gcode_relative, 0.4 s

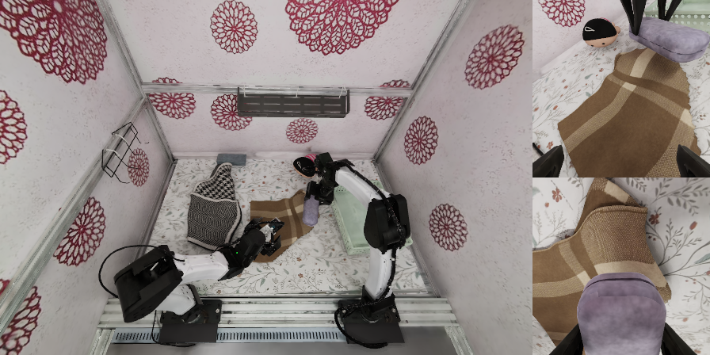R 399 -153 113, 10 22 -97, -22 -95 -23, 61. L 261 38 123, 78 -47 -42, -61 -72 -33, 92. Camera -131 63 902, 64 -1 -77, 0 -100 2

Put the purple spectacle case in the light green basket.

T1 G91 G1 X-22.0 Y-40.1 Z4.8 A-2.0 B0.9 C3.1 S21.0
T2 G91 G1 X-4.0 Y4.1 Z2.3 A0.1 B-0.3 C-0.2 S93.0
